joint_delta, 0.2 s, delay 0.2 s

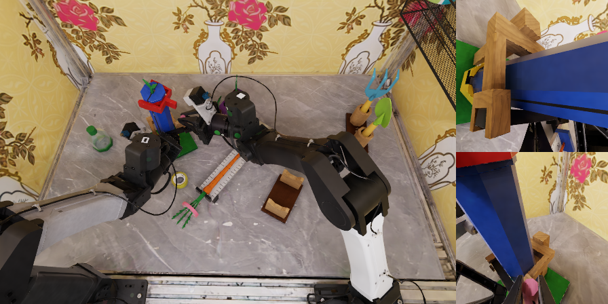R joints 36 128 82 34 -34 -4, 430 133 160, 31 93 -17, 95 -32 -4, 14. L joints -25 88 33 28 -11 -66, 390 161 123, 88 -19 -44, 27 -57 78, 0. Camera 10 -9 726, 49 3 -87, 2 -100 -2

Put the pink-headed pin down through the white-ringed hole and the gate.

R500484498499500497497
